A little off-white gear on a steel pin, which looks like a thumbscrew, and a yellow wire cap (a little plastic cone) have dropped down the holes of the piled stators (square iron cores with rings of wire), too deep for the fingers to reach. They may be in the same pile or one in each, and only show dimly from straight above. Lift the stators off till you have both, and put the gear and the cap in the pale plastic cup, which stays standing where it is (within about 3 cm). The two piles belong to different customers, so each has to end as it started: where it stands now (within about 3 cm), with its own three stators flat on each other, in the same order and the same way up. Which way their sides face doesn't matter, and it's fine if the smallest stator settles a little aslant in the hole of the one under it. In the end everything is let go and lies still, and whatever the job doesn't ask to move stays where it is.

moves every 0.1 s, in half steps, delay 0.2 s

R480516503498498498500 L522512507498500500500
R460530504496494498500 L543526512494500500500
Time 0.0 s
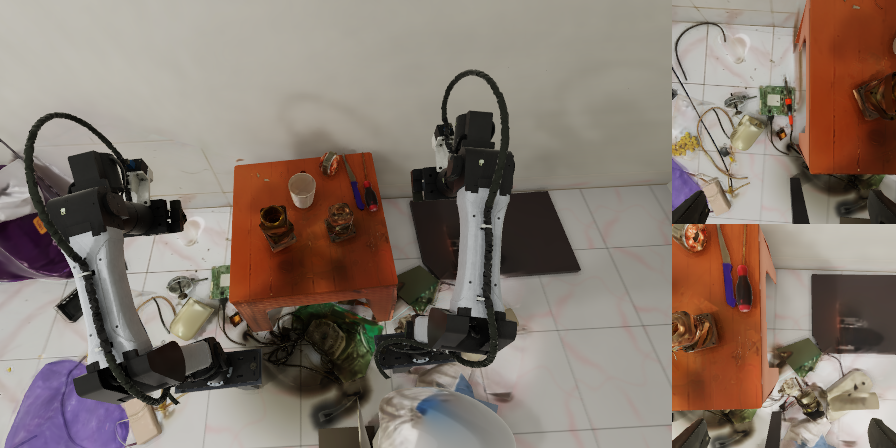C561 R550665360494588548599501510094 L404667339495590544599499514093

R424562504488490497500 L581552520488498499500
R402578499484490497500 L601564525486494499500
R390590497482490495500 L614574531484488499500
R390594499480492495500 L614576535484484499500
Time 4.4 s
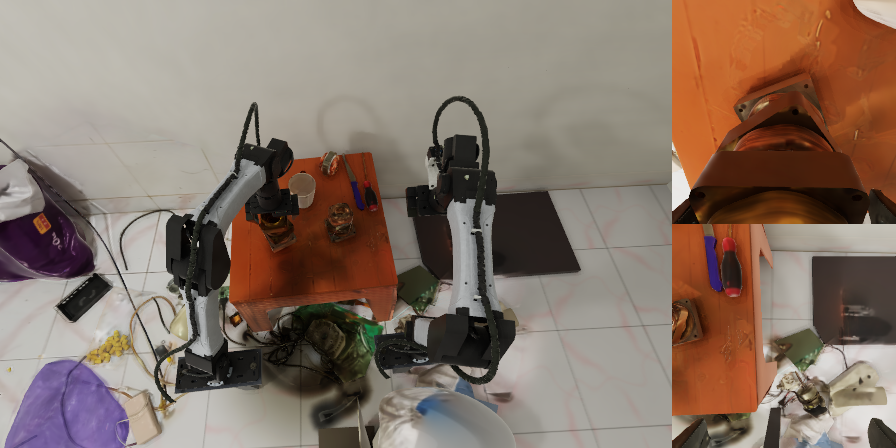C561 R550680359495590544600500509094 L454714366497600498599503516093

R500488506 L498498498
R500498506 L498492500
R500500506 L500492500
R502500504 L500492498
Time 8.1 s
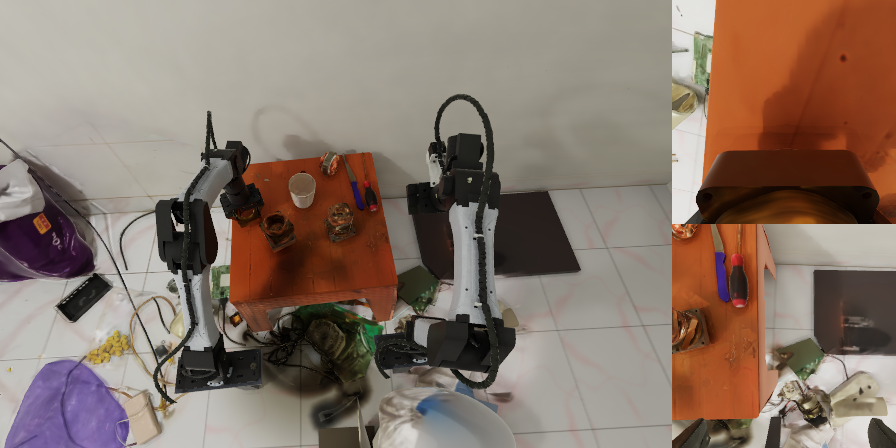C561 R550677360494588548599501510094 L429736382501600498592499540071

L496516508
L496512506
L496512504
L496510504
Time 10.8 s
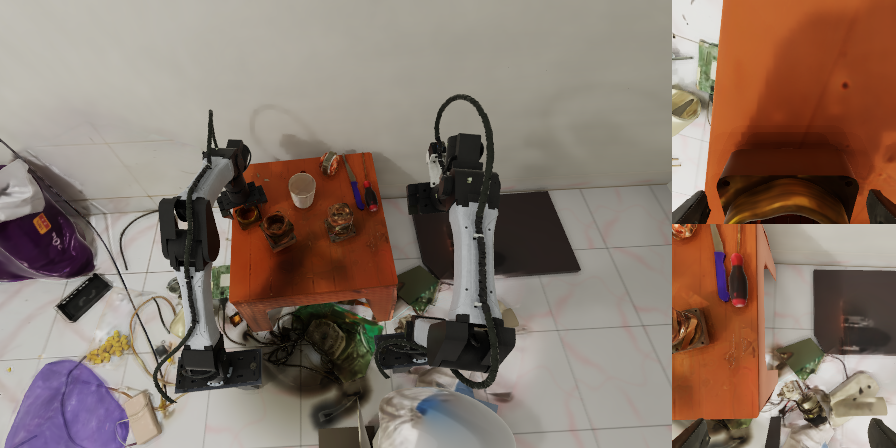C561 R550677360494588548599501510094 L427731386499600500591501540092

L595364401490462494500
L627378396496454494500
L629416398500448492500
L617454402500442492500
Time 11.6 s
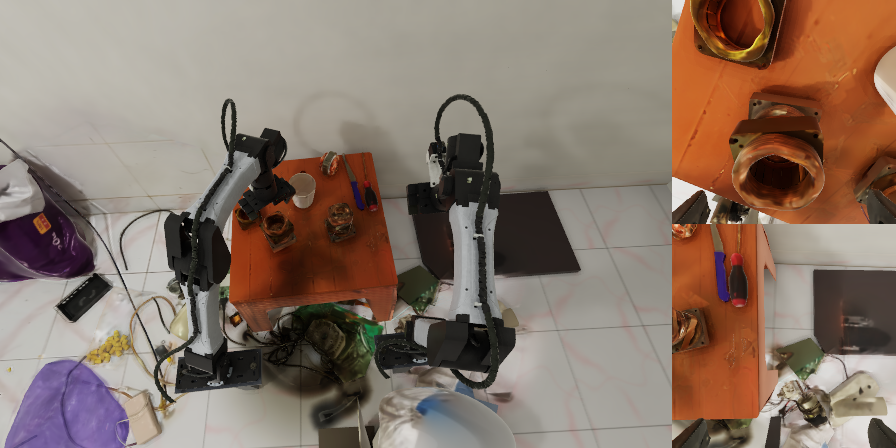C561 R550677360494588548599501510094 L453713370498600498574503567092

L511468479504492494500
L511468477502496494500
L509468476500498494500
L507468474500498494500
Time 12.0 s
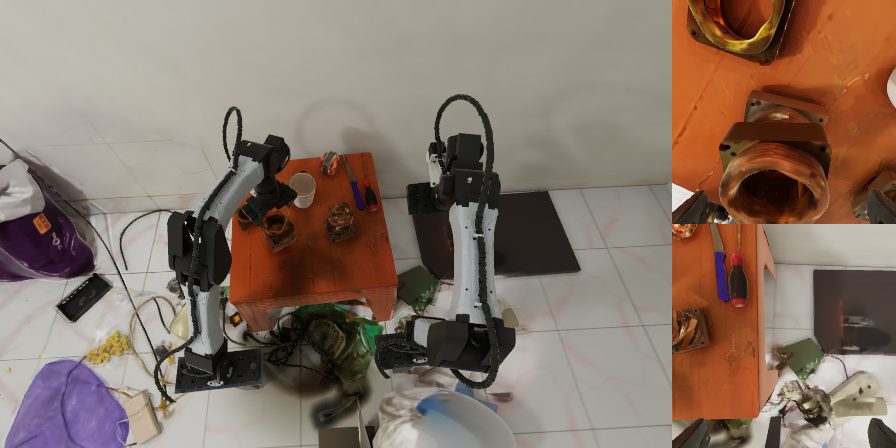C561 R550677360494588548599501510094 L453715370498600499571502571092

L505470474
L505478476
L505492484
L504506490494502498500
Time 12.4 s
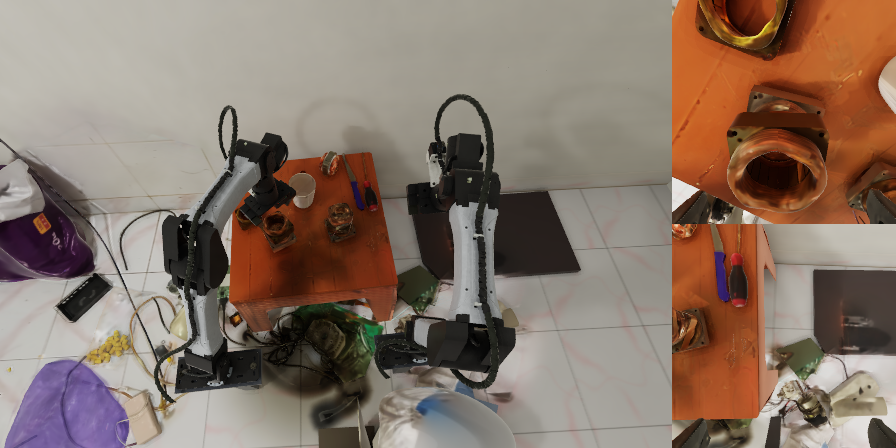C561 R550677360494588548599501510094 L453710369500600501570499572092

L504510494
L502508498
L502506500
L502506502
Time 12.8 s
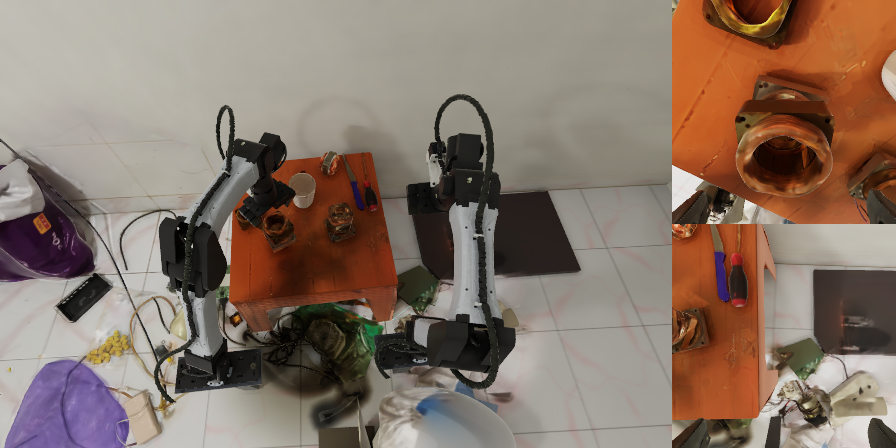C561 R550677360494588548599501510094 L453710367501600499570500572092

L502506502
L500506502
L500506502
L500506502
L500506502
L500506502
L500506502
L500504502
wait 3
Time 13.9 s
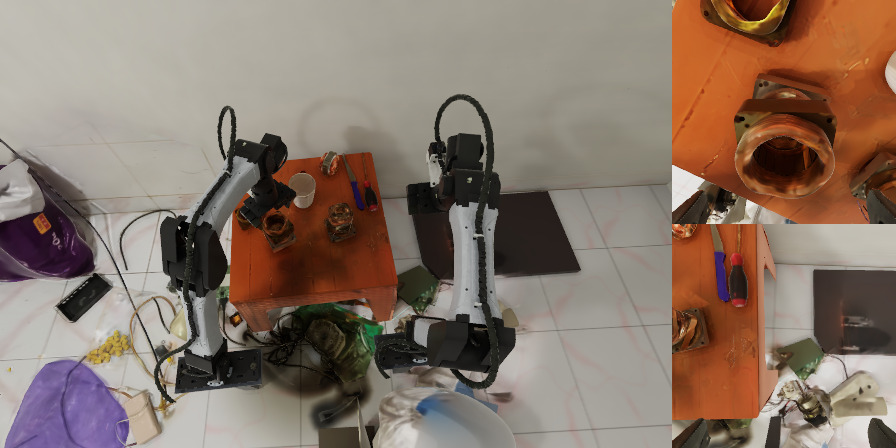C561 R550677360494588548599501510094 L453711367501600498570501571092

hold
L500518508504502500500
L503538514508506500500
L500560510506504500500
L500566510506504500500
L501554512508502500500
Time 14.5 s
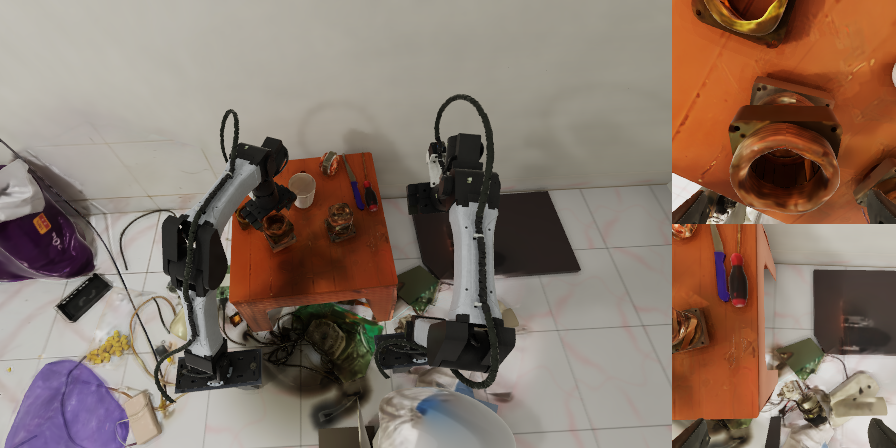C561 R550677360494588548599501510094 L453717366501600497571502570092

L501542512506500500500
L500522510
L500510508
L498502504
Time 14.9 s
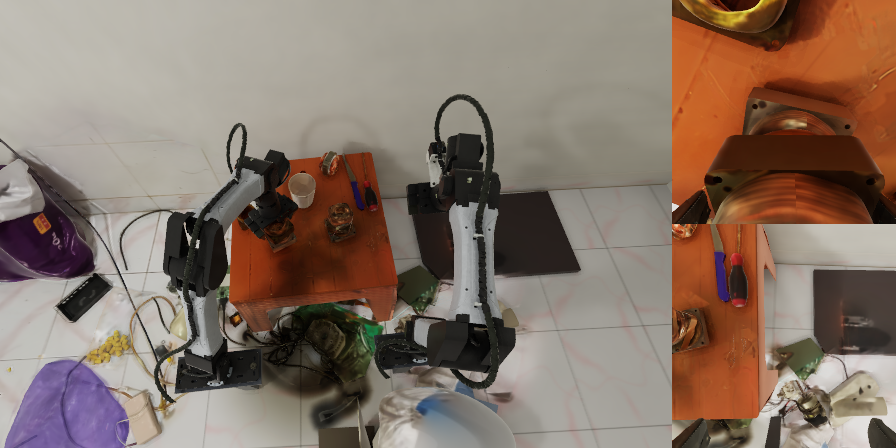C561 R550677360494588548599501510094 L453725366501600497572501570092

L498500504
L498498504
L498496502
L498496502502500500460
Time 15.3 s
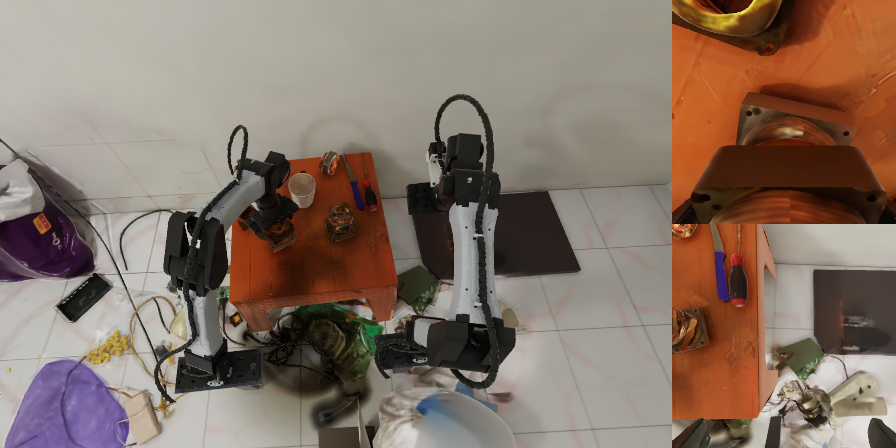C561 R550677360494588548599501510094 L453726367501600498572501570092

L498496502500500500460
L498496502502500500460
L498496502502500500460
L498496502502500500460
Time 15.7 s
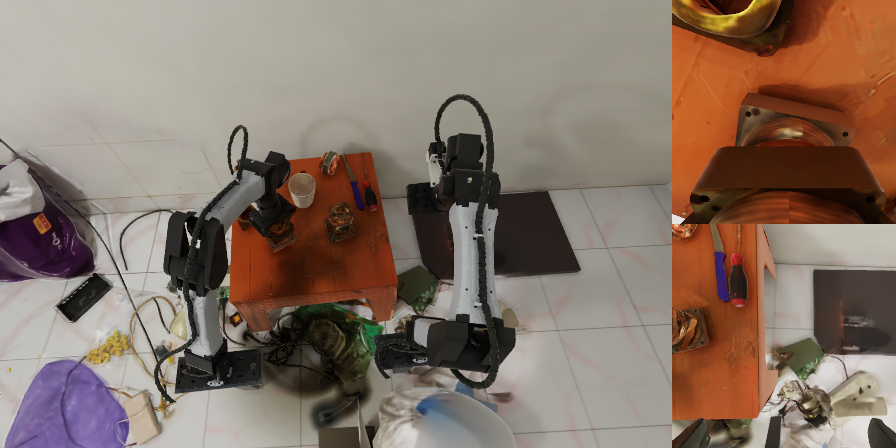C561 R550677360494588548599501510094 L453726367501600498572501570074

L496496496500500502490
L496498492498500502490
L496470490496500502490
L493444488
L491410486
L490380490502502500490
L469392473508534498490
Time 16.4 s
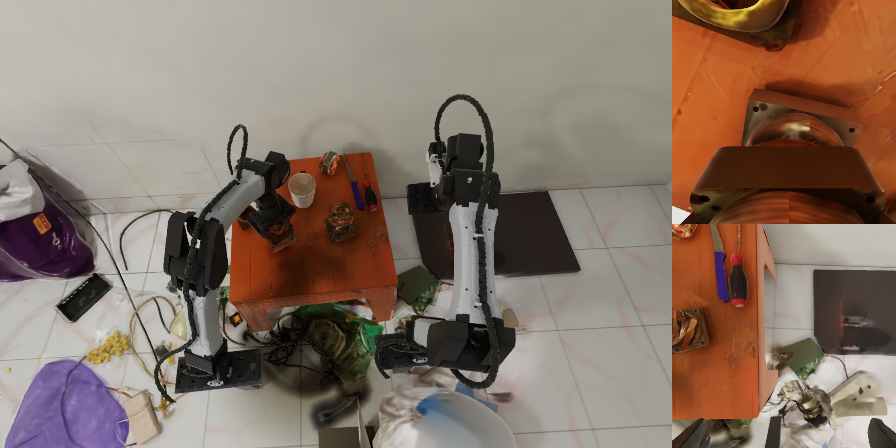C561 R550677360494588548599501510094 L453723365500600495572504570074

L445418447510566498490
L417446408508590500490
L401460397510598498490
L418484426514596497490
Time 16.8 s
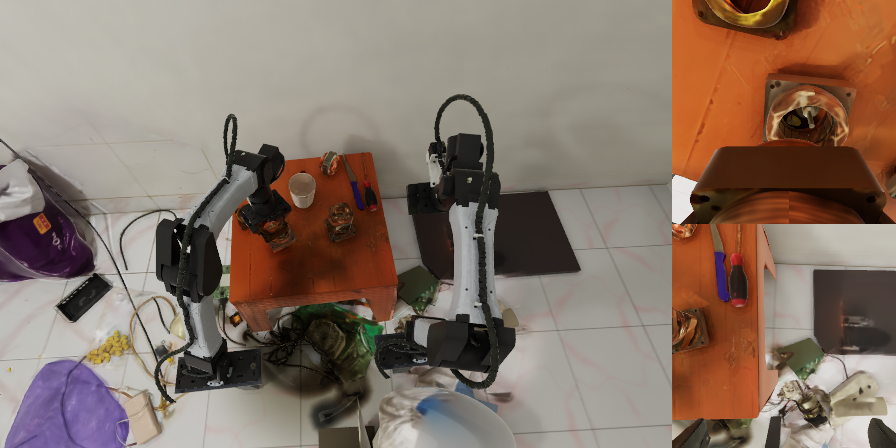C561 R550677360494588548599501510094 L447715357500600494586503551074

L442506457518592495490
L467542488518572495490
L480570503518552495490
L491564514518530495490
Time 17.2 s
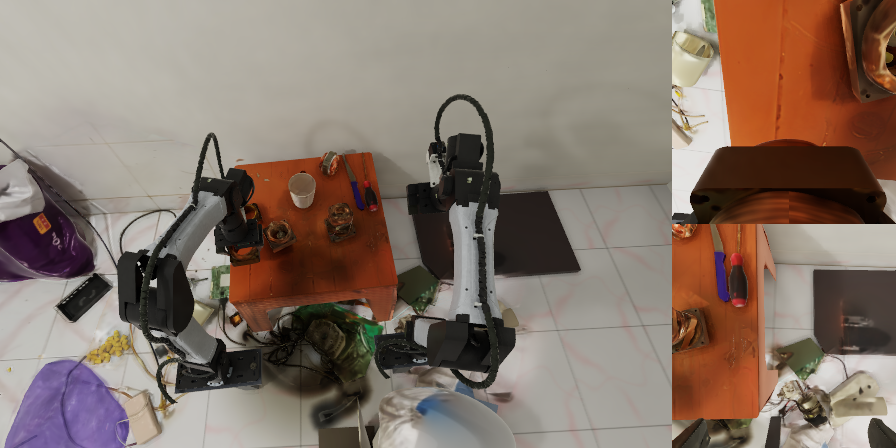C561 R550677360494588548599501510094 L435719342499600493599502511074

L497548524520516495490
L502532536520508495490
L502532536518504495490
L501534526512502497490
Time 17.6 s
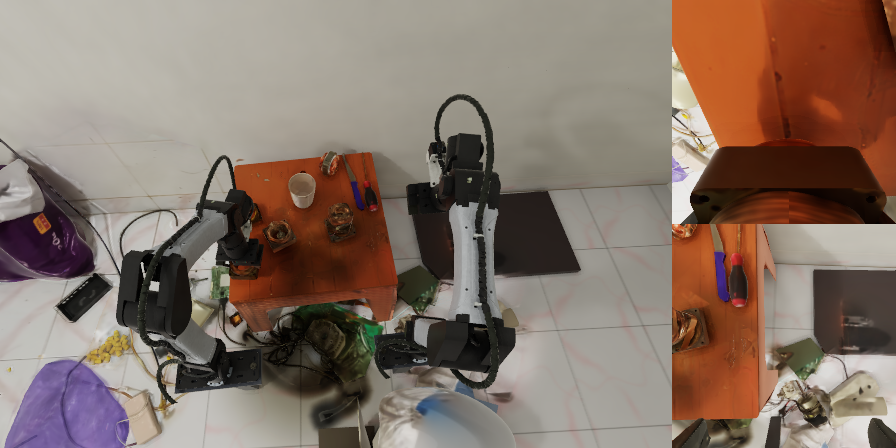C561 R550677360494588548599501510094 L433731339499600494600501498074

L499536514506500498490
L499520512
L499504516506498498490
L499498516506498498490
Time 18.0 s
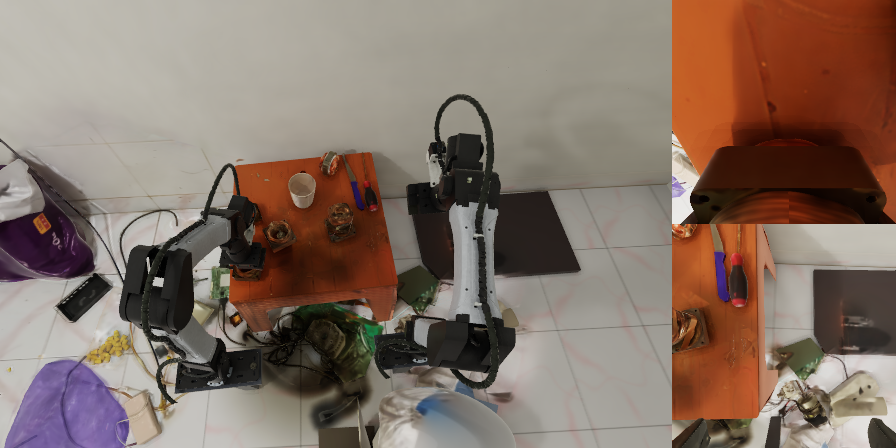C561 R550677360494588548599501510094 L433737340499600495600501497074

L499498516506498498490
L499498516506498498490
L499498516506498498490
L499498516506498498490
L499498514506498498490
L501498512
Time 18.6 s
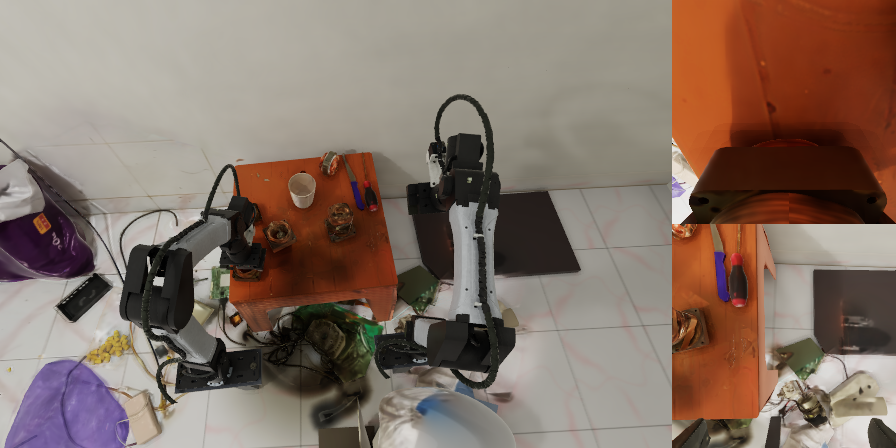C561 R550677360494588548599501510094 L433738340500600496600500497074

L500498508
L502498506
L502498506
L502498506
L502498506
L500498506
L502498506
L502498506
L500498506
L500498506
L500498502500500500520
L500498496498500500520
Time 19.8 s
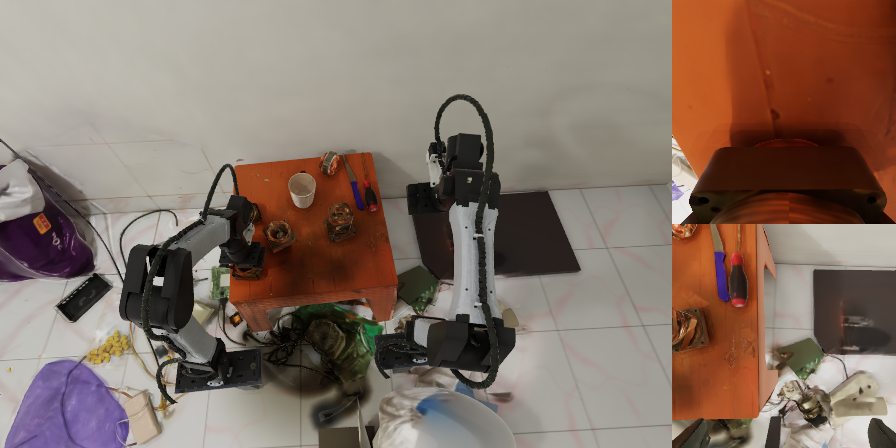C561 R550677359494588548599501510094 L433738341500600497600500498074

L499468488496500500518
L497442474488500503500
L499402470486500503500
L502374468484500503500
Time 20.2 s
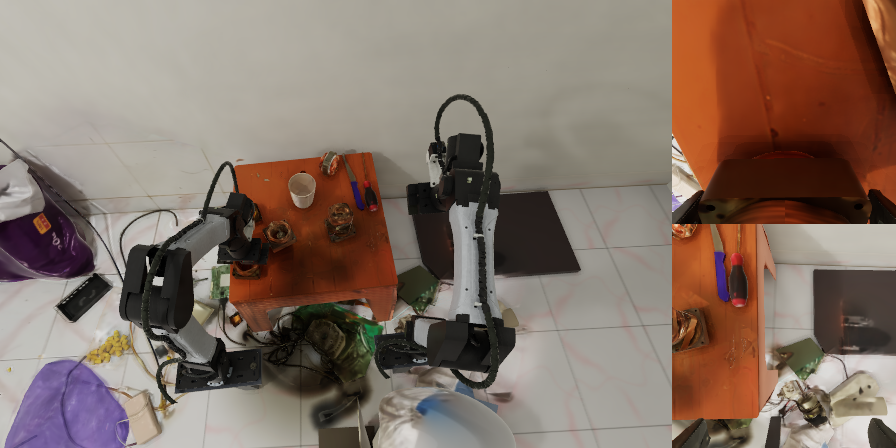C561 R550677359494588548599501510094 L434735345501600502600499498092

L526398491482486503460
L547434512478472503460
L572484537474460503460
L587518554470452503463
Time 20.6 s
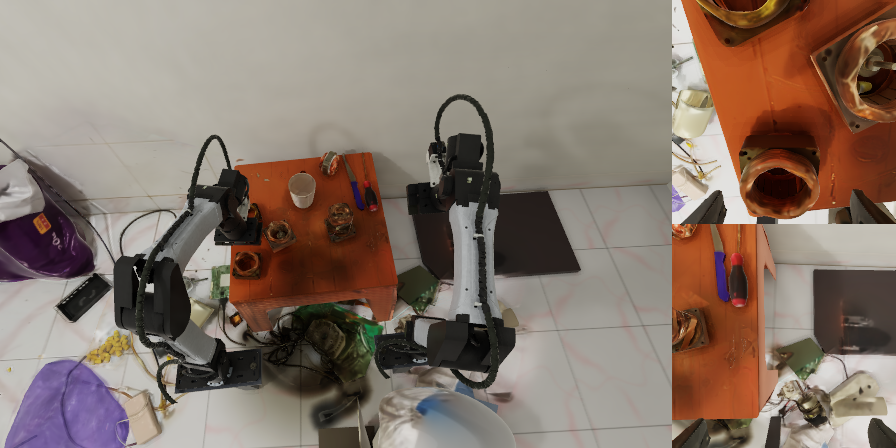C561 R550677359494588548599501510094 L437715355502599510600497503054

L576536548472450503473
L560536537478450503491
L530548501478464503500
L511560473478478505500
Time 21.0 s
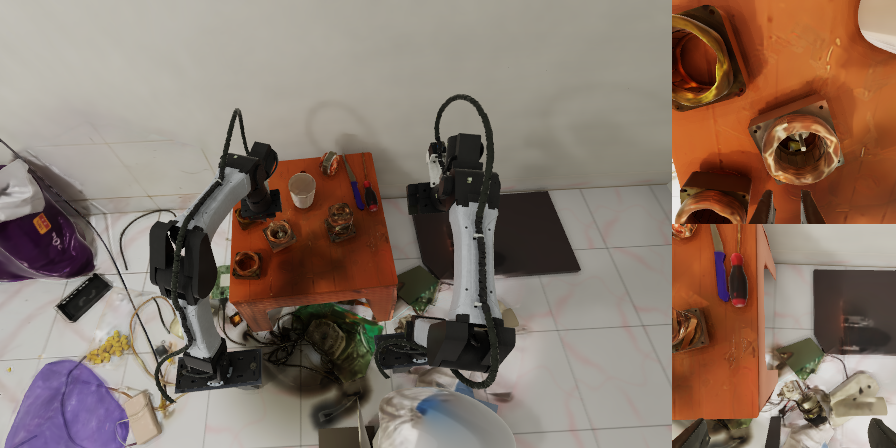C561 R550677359494588548599501510094 L452717372503600508597495523017

L500552458476488507500
L500542458478494507500
L500532460480498507500
L500528458480500507500
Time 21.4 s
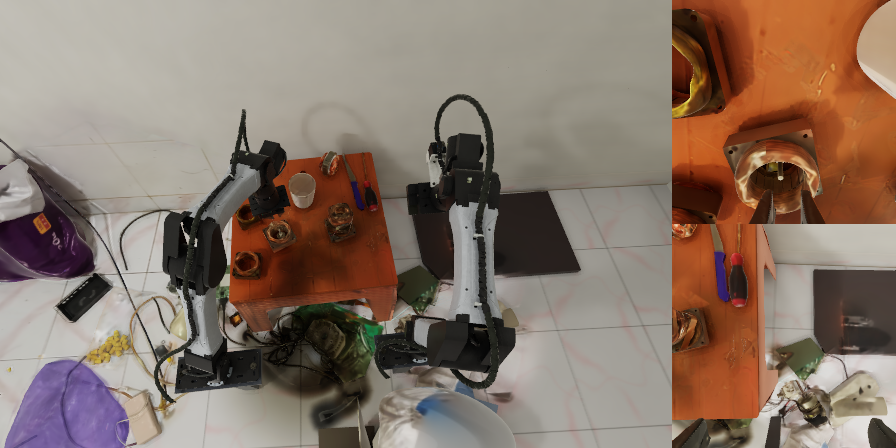C561 R550677359494588548599501510094 L453721374503600506595495532017

L498526458480500507500
L498526456480500507500
L496524458480500507500
L494518466484500505500
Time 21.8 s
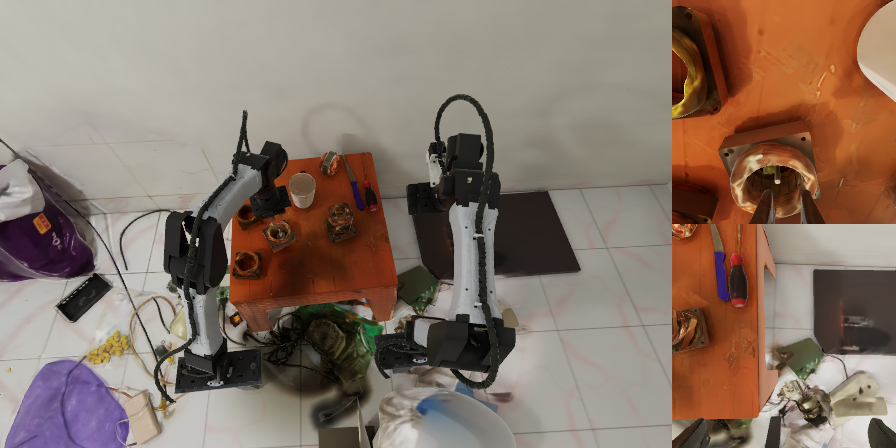C561 R550677359494588548599501510094 L454723373503600505594496533017

L493508478490500502500
L493500488
L496498496
L498496500
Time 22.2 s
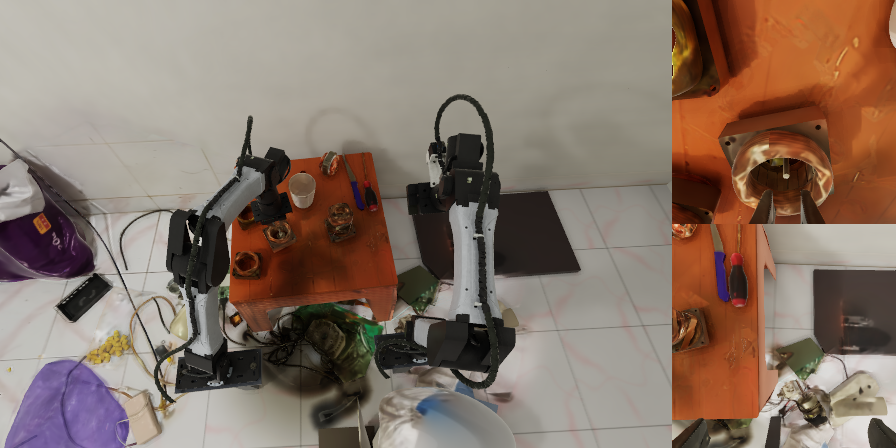C561 R550677359494588548599501510094 L453725369501600498595500533017

L498496502
L500496502
L500496502
hold
L500496502
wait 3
L504504496
L506510492
L506506492
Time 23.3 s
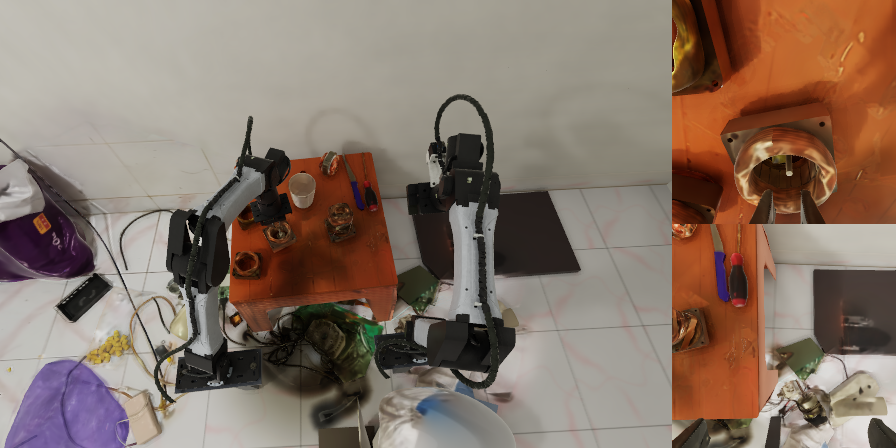C561 R550677359494588548599501510094 L453726368500600498595501533017

L506496500
L509488512510500498500
L511486514510500498500
L511502514510500498500
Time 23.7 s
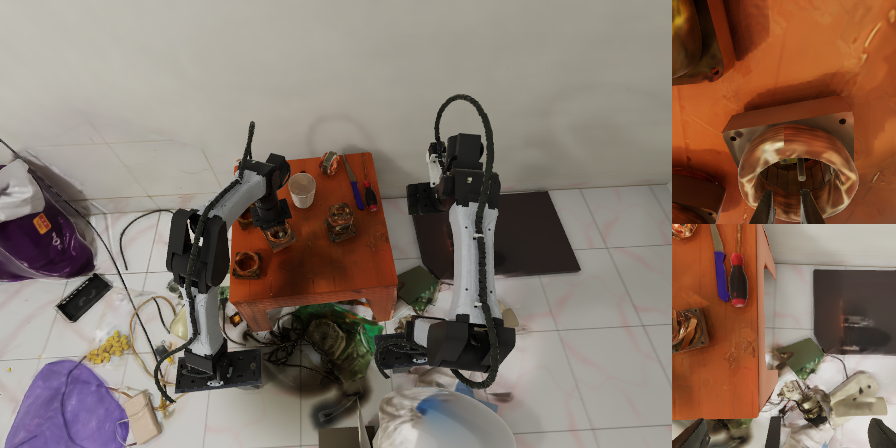C561 R550677359494588548599501510094 L452728366499600495595502533017

L511520514510500498500
L506528508508500498500
L506528506506500498500
L506516510
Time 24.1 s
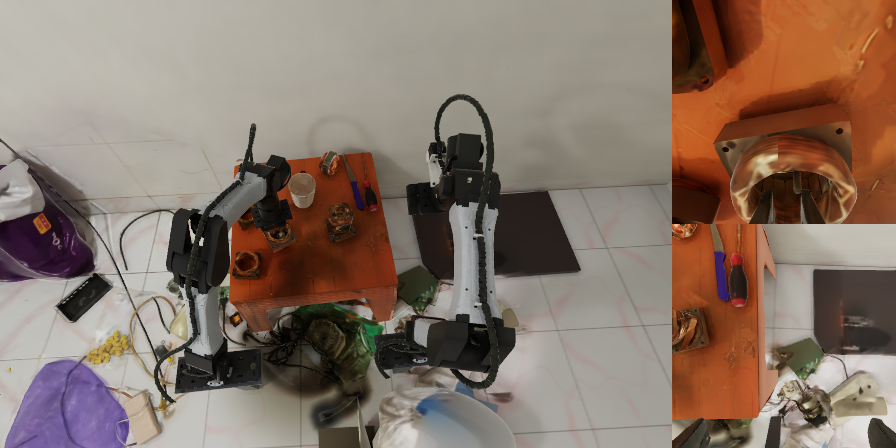C561 R550677359494588548599501510094 L452732366500600496595501532017

L509506512
L507500512
L506500508
L506500506
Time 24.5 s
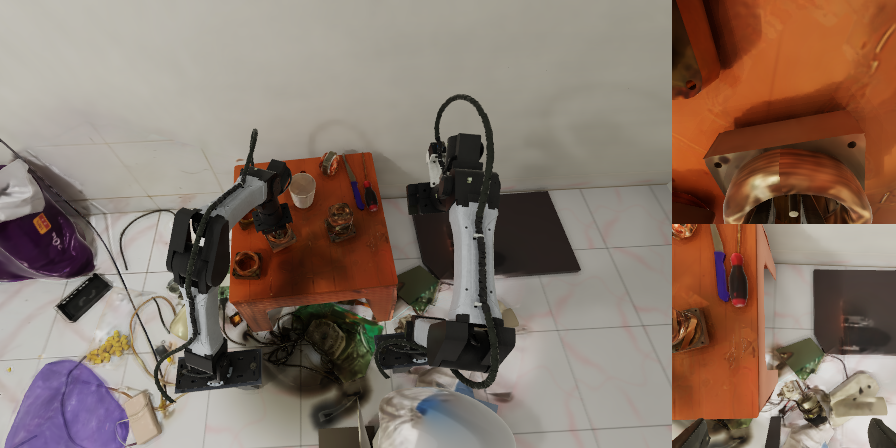C561 R550677359494588548599501510094 L452733366500600497595501532017

L506500506
L504500504
L504500502
hold
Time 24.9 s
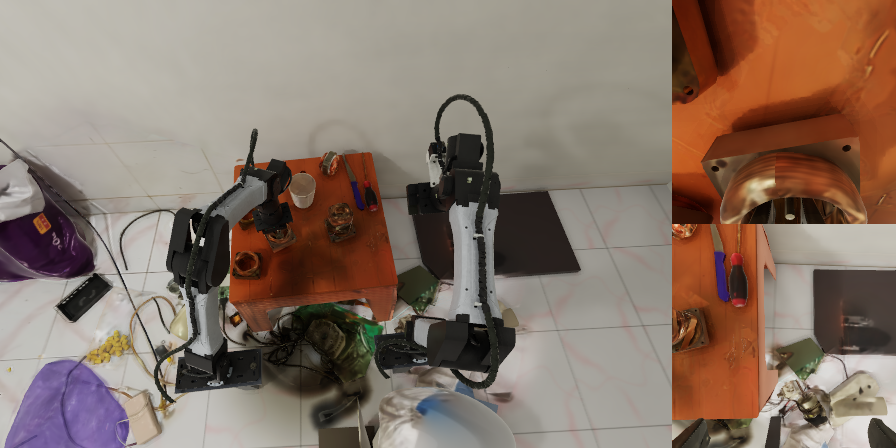C561 R550677359494588548599501510094 L453733367500600498595500532017

hold
hold
hold
hold
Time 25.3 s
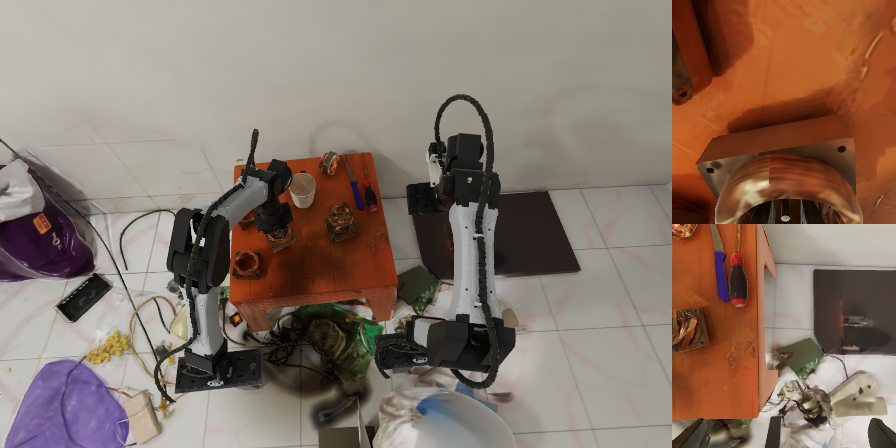C561 R550677359494588548599501510094 L453734367500600498595500532017

L500500500500498500483
L500500500500500500483
L500500500500500500494
L500500500500500500494
L500500500500500500494
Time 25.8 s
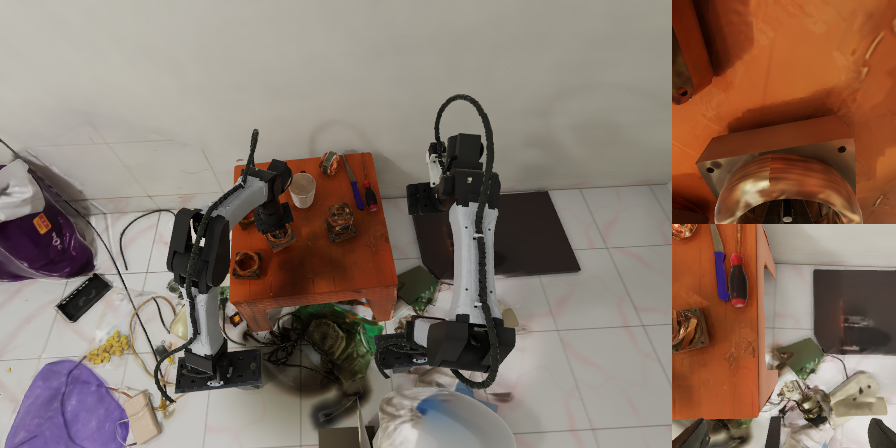C561 R550677359494588548599501510094 L453734367500600498595500533007

L498500496498500502494
L498500494
L498474490494500502494
L495448488494500502494
L496400492
L498360498
L509342520508500498494
L518340533514498495494
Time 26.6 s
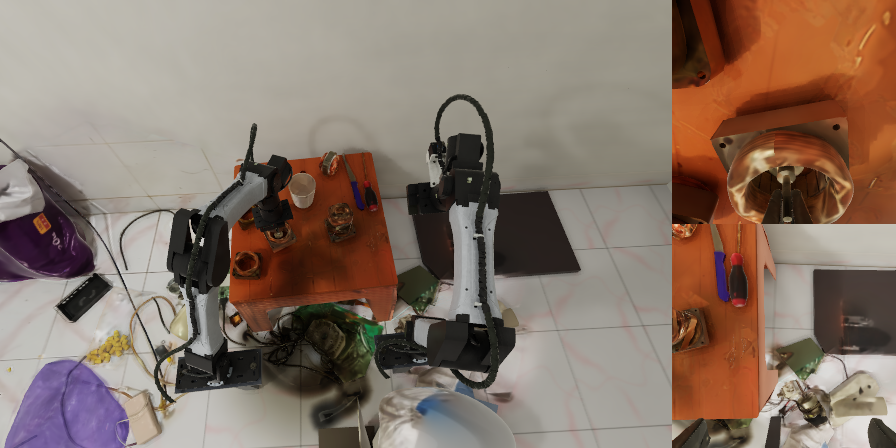C561 R550677359494588548599501510093 L454725367500600497595501533007

L529366555520498493494
L538398572520498493494
L540458578522498491494
L538498576525498489494
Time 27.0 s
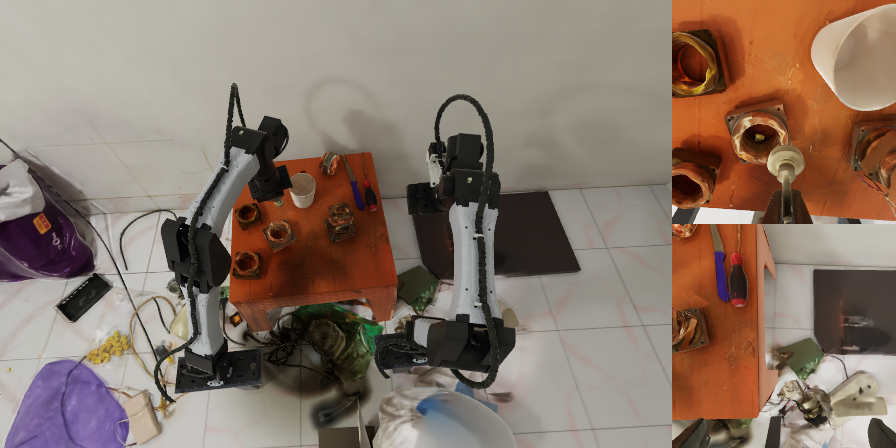C561 R550677359494588548599501510093 L459696379506598516594488532007

L538520572527498489494
L545514594541498484494
L538512582531498488494
L527522559514498495494
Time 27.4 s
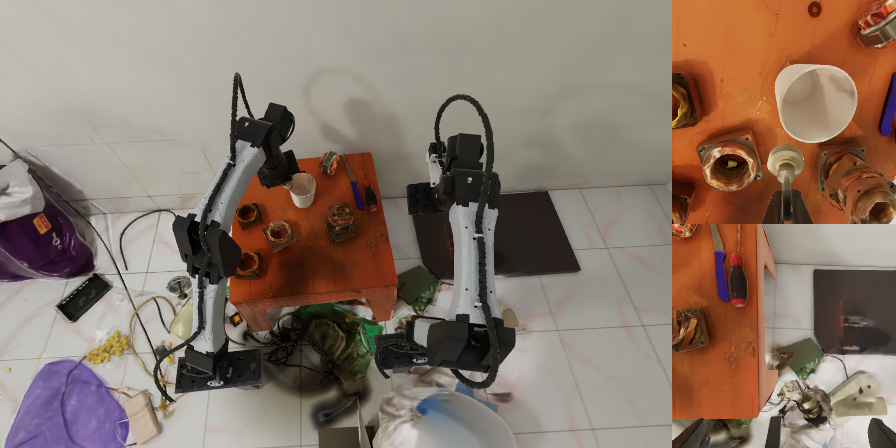C561 R550677359494588548599501510093 L464699389510596526593482532007

L516508541508498498494
L509514530
L503516512
L502510510
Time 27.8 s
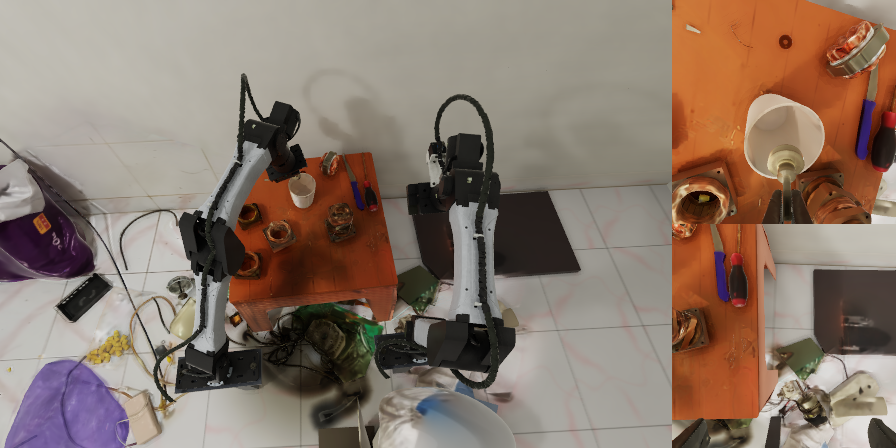C561 R550677359494588548599501510093 L467701395512594531592478531007

L502508510
L502508510
L502508510
L500506508
L500502506
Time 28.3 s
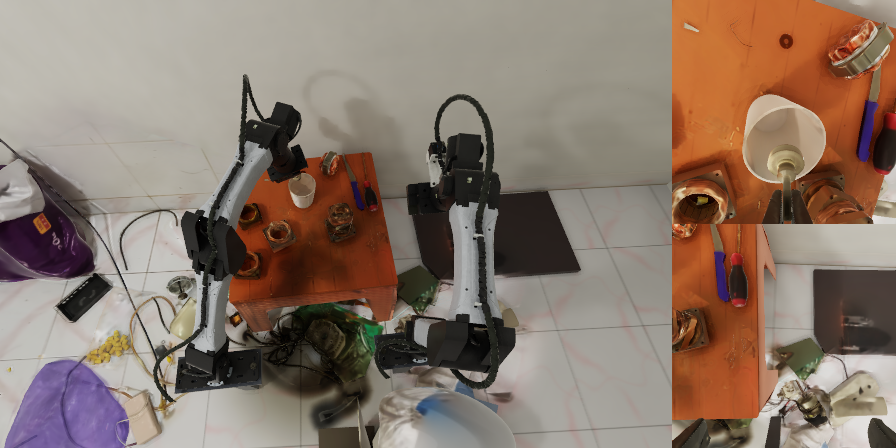C561 R550677359494588548599501510093 L467702396512594531592478531007

L498496506
L498496504
hold
hold
